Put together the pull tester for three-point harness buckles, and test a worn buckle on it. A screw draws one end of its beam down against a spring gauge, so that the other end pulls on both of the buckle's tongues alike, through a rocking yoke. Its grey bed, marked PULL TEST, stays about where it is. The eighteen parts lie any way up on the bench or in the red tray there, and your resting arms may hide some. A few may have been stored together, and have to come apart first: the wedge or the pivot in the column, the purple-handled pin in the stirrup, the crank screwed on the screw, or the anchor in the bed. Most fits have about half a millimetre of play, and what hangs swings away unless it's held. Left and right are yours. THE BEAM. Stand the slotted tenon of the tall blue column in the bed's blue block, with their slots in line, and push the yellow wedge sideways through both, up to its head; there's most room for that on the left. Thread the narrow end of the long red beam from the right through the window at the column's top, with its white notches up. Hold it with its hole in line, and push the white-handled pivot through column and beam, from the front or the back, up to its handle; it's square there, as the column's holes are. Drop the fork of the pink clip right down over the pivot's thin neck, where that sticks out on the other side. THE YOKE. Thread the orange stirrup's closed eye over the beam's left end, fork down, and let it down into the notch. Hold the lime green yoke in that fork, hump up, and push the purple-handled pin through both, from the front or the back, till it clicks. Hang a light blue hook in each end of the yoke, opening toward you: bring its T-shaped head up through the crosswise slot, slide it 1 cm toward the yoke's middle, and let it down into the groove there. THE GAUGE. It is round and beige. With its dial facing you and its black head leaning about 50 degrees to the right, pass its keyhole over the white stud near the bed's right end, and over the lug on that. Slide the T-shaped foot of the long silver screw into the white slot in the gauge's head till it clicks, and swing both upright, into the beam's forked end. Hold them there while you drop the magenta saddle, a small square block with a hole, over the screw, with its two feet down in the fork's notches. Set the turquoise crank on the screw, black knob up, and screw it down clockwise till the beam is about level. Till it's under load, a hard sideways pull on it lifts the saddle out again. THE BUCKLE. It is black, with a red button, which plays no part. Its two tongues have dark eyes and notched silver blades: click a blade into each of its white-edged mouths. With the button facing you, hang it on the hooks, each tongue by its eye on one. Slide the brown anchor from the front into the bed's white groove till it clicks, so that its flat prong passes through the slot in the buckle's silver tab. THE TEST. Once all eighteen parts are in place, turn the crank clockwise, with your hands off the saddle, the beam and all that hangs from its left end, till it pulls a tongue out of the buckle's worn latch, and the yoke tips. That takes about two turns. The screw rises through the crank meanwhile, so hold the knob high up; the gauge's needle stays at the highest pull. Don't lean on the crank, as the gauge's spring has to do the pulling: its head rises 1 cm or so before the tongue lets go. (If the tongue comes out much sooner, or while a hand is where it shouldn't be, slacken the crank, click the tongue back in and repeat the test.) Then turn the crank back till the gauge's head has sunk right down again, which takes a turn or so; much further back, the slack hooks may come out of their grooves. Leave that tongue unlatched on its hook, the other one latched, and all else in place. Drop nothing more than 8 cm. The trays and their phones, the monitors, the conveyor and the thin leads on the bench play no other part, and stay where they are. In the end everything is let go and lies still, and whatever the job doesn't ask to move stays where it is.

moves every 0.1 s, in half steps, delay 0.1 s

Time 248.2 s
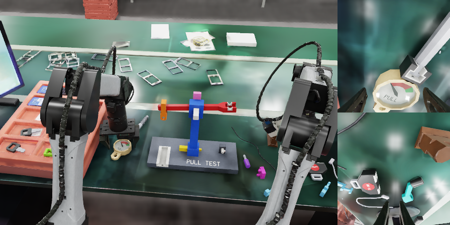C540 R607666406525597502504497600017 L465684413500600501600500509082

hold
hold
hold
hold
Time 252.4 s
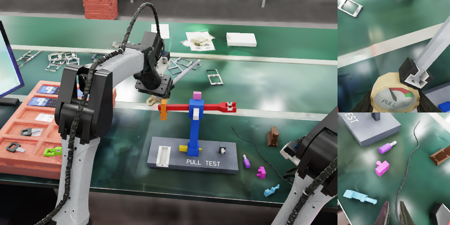C540 R588674378456564563572483567017 L502646446526581552590499457058

R505454492530522524500 L589396550551520489490
R503454492530522524500 L591404546549518489490
R503456490531522522500 L589412544549516491490
R505462486527522520500 L590418538547512493490
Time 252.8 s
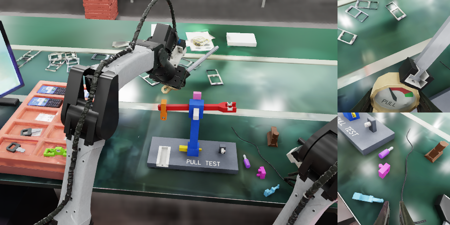C540 R588673375456554571580487559017 L514639449534573560586502449058

R507466484523520516500 L590420534547510493490
R509470483517518513500 L588416530547508493490
R509470493516512507500 L591414524547506491490
R508470501514508503500 L591412520547504491490
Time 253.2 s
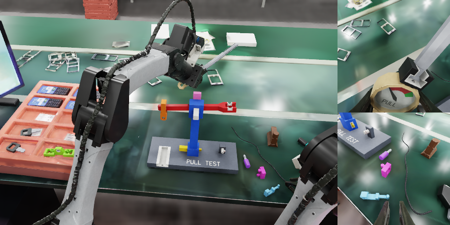C540 R588673372459548577586492551017 L527637449537566566583508445058

R506470504514504501500 L589412518547504491490
R506468504512504501500 L587412512547502491490
R506470504512504501500 L586410508547498491490
R506470504512504501500 L582408506547496489490
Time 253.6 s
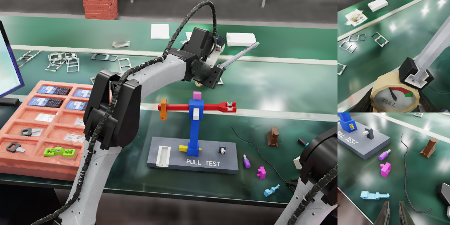C540 R588672372459546579586491550017 L543633447539557572581516444058

R504476504510502501500 L582402502549494487490
R502486502506502500500 L580398497551492485490
R500494500 L577394495551490483490
L573390489554486480490
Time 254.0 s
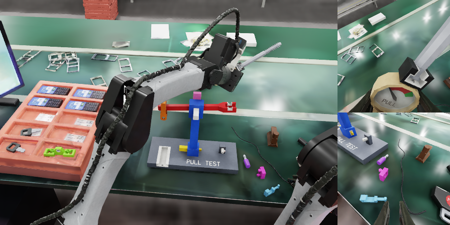C540 R589669372460543581587489549017 L557629443539546580581524446058

L567386485554482476490
L557386484552480473490
L552400473550478471490
L548412465548478469490
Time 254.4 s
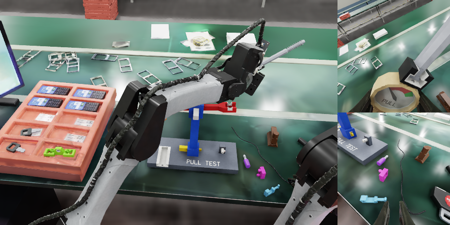C540 R589669372460543581587489548017 L568622437537529588585528455058

L545422459546478469490
L536452448540478471490
L526476444536476470490
L509482457530478474490
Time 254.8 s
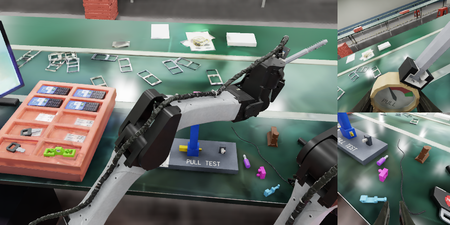C540 R589669372460543581587489548017 L577621428534515593589528463058

L495492462528476474490
L485496459526476474490
L478492466524478474490
L472504464520480475490
